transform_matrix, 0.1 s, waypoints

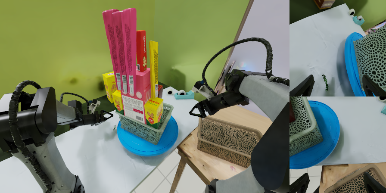R 315 -250 209, 47 43 -77, 60 -80 -7, 88. L 393 226 85, 56 -72 -41, -34 -65 68, 81. Camera -84 -4 554, 83 1 -55, 0 -100 -1
right matrix: 0.645 0.599 0.475 0.315 0.427 -0.798 0.426 -0.250 0.634 -0.072 -0.770 0.209; gripper: 0.088
left matrix: 0.760 -0.336 0.556 0.393 0.242 -0.648 -0.722 0.226 0.603 0.683 -0.411 0.085; gripper: 0.081

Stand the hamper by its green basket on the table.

right matrix: 0.437 0.785 0.439 0.327 0.510 -0.618 0.598 -0.233 0.740 -0.037 -0.671 0.183
left matrix: 0.556 -0.535 0.636 0.367 0.161 -0.682 -0.714 0.228 0.815 0.499 -0.293 0.101; gripper: 0.082
